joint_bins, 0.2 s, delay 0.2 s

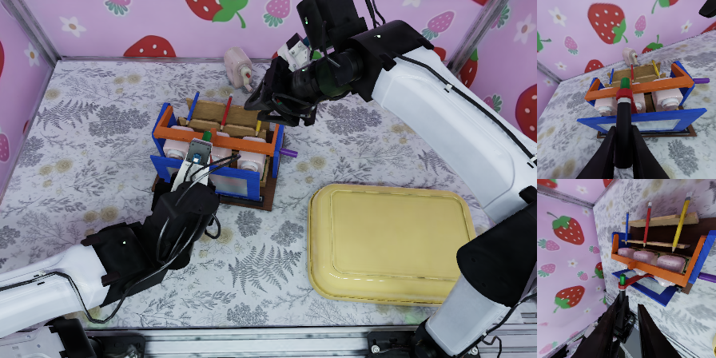R joints 29 107 105 -53 -30 49, 371 -3 252, 20 69 -70, -9 -70 -71, 27. L joints -54 73 36 2 -45 -9, 293 111 166, 91 -4 -42, -17 -95 -27, 18. Camera 0 -3 696, 47 -3 -88, -2 -100 3

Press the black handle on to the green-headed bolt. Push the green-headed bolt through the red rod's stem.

128 128 128 128 128 128 77 127 127 128 127 127 127 102
